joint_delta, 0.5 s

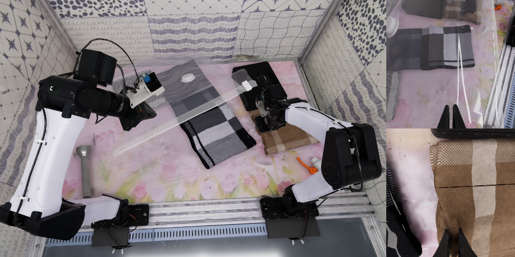R joints 9 90 54 -39 6 -4, 315 -269 53, 26 -6 -96, 20 -97 11, 9. L joints -18 74 98 -84 28 41, 225 148 332, 24 -60 -76, -92 -39 1, 3. Camera -106 44 842, 48 -2 -88, -5 -100 -1

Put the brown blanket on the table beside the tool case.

R505507485488488506491 L500500500500500500497
